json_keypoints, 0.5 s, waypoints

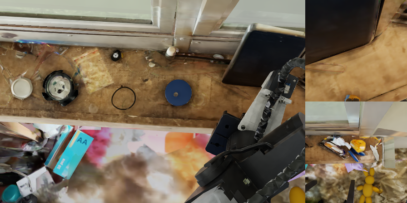R 271 -275 319, 47 0 -88, -1 -100 -1, 93. L 300 -45 19, 49 -18 -85, -36 -93 -1, 4. Camera 238 105 726, 12 0 -99, 7 -100 1
{"right": {"points": [215.5, -275.6, 425.6, 271.9, -218.8, 319.8, 270.9, -332.0, 319.0]}, "left": {"points": [241.5, -23.2, 121.3, 295.6, -56.2, 18.7, 304.2, -33.8, 18.8]}}

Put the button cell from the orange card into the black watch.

{"right": {"points": [215.4, -275.6, 425.7, 271.8, -218.8, 319.9, 270.7, -332.0, 319.1]}, "left": {"points": [244.1, -21.7, 145.3, 300.0, -53.5, 43.5, 307.2, -34.8, 43.6]}}
